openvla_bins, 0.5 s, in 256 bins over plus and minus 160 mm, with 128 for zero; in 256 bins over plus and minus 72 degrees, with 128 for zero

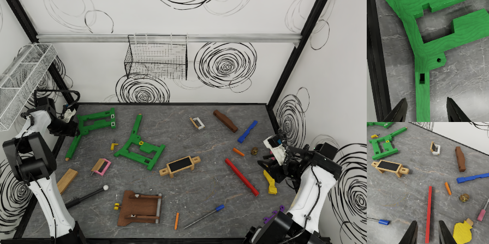R 291 140 761, -49 -10 86, 79 -47 40, 26. L -537 53 1021, 6 33 94, 100 5 -8, 52. Camera 897, 1 -64 -77

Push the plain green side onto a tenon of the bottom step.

128 128 128 128 128 128 70 127 132 136 127 128 127 142
